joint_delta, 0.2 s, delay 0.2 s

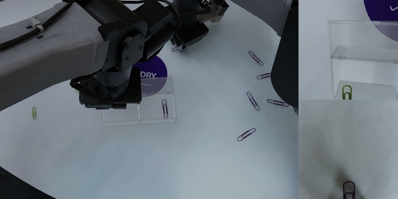R joints 30 141 123 -72 0 90, 411 -74 13, -2 0 -100, -88 -48 1, 24. L joints -47 108 84 -71 -6 -48, 241 86 78, 2 15 -99, 2 -99 -15, 7. Camera 55 18 567, 36 -2 -93, -4 -100 0

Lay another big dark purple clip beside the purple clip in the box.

R500505500501501501499 L492526497502489519495
